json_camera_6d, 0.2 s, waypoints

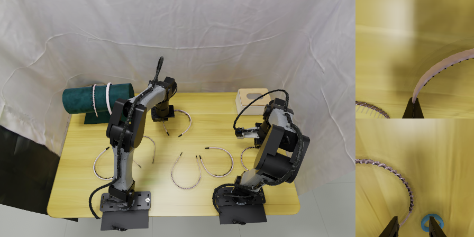R 354 107 951, 2 51 86, 14 -85 50, 38. L -68 16 1018, -1 53 85, 99 -9 7, 2. Camera 925, 0 -51 -86
{"right": {"position": [0.354, 0.107, 0.951], "rotation": [-0.989, -0.116, 0.086, 0.144, -0.854, 0.500], "gripper": 0.038}, "left": {"position": [-0.068, 0.016, 1.018], "rotation": [-0.110, -0.843, 0.527, 0.994, -0.087, 0.069], "gripper": 0.002}}

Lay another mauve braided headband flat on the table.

{"right": {"position": [0.354, 0.110, 0.954], "rotation": [-0.992, -0.103, 0.071, 0.125, -0.847, 0.517], "gripper": 0.038}, "left": {"position": [-0.067, 0.009, 1.002], "rotation": [-0.110, -0.851, 0.513, 0.994, -0.090, 0.065], "gripper": 0.000}}
